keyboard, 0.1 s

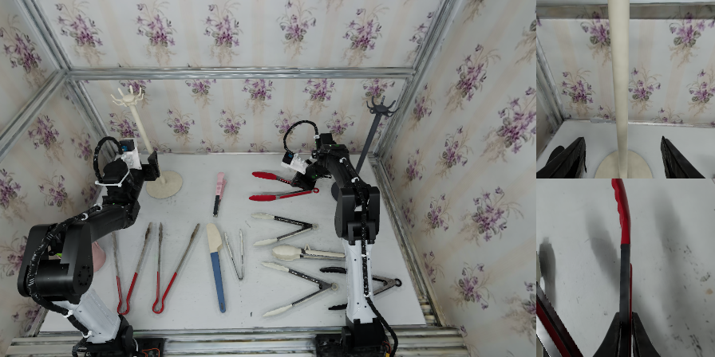R 111 815 671, -57 80 19, 34 2 94, 8. L -389 658 651, -5 9 99, 100 0 5, 69. Camera 891, 1 76 65, 100 -2 0

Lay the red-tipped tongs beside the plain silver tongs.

R> f10 x8 L> a2 f1 w13
